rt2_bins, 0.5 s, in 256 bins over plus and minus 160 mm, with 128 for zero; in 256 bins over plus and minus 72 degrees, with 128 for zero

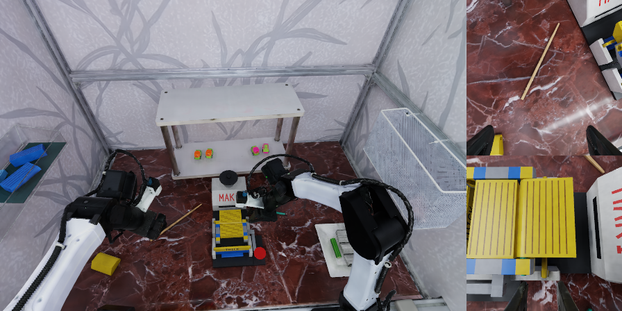R 311 -65 78, 0 57 -82, 100 -1 -1, 25. L 253 247 186, 41 -19 -89, -42 -91 0, 87. Camera -116 22 828, 70 -4 -72, -6 -100 0

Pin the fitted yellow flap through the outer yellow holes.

0 128 137 128 128 128 128 180 128 128 128 128 128 128 4
